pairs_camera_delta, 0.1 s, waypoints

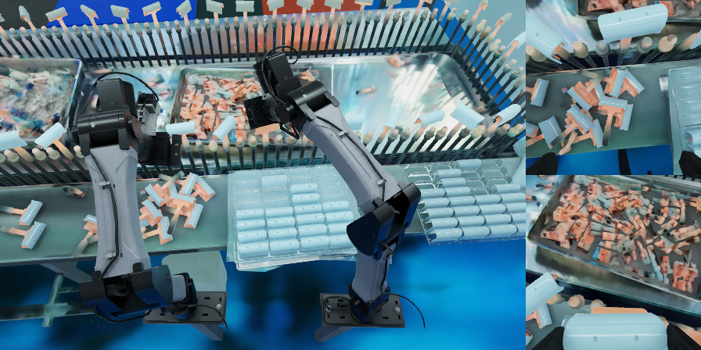R 9 -165 792, -22 -18 96, 95 -27 16, 77. L -240 -48 726, 2 7 100, 100 1 -2, 92. Camera 907, 0 -53 -85

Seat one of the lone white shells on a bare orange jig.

R: position x=+2 y=-5 z=+11 rotation rx=-0.3 ry=+1.4 rz=+2.1 grip=-6 | L: position x=+0 y=+0 z=+0
